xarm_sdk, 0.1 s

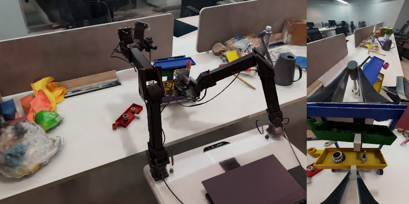R 352 39 146, 88 -7 -47, -8 -100 0, 12. L 476 139 370, 53 -83 -18, -84 -54 0, 20. Camera -663 619 930, 73 -32 -60, -40 -92 0
right.set_servo_cartesian([352.3, 38.9, 146.1, -179.8, -61.9, -4.7])
right.set_gripper_position(114)
left.set_servo_cartesian([475.9, 138.8, 369.6, 179.0, -79.9, -56.4])
left.set_gripper_position(193)

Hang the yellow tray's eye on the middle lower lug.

right.set_servo_cartesian([359.3, 31.0, 156.7, -180.0, -63.8, -7.9])
right.set_gripper_position(0)
left.set_servo_cartesian([475.6, 139.0, 369.5, 179.0, -79.9, -56.4])
left.set_gripper_position(45)
